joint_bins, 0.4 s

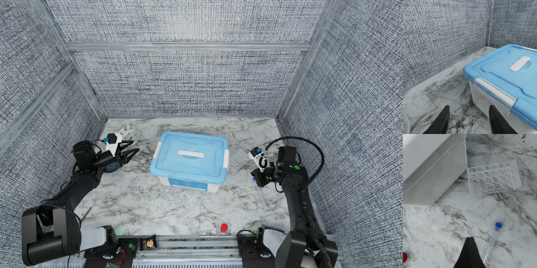R joints -14 63 48 -51 -30 -38, 255 -283 148, 46 39 -80, 53 -84 -10, 0. L joints 14 75 37 21 63 19, 351 237 224, 64 -76 -14, -77 -64 -4, 49. Camera -131 -53 877, 64 -1 -77, -1 -100 0

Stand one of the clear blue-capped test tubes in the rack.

138 156 148 104 169 152 110 128 128 128 128 128 128 137
